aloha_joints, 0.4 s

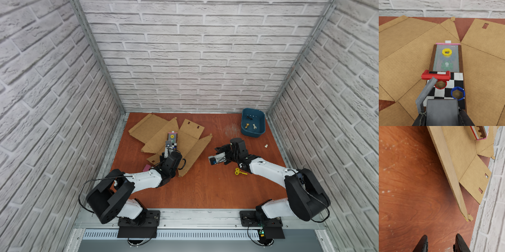R joints 25 82 38 4 -12 -89, 333 -109 104, 58 50 -64, 61 25 75, 29. L joints -40 81 27 19 -42 -23, 327 169 109, 89 11 -44, 11 -99 -3, 30. Camera -124 64 901, 63 -1 -78, 0 -100 1
[-0.699, 1.409, 0.470, 0.325, -0.729, -0.404, 0.32, 0.438, 1.428, 0.660, 0.066, -0.205, -1.548, 0.31]

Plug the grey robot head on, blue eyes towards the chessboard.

[-0.698, 1.397, 0.474, 0.340, -0.721, -0.399, 0.26, 0.468, 1.587, 0.668, 0.211, -0.317, -1.843, 0.31]
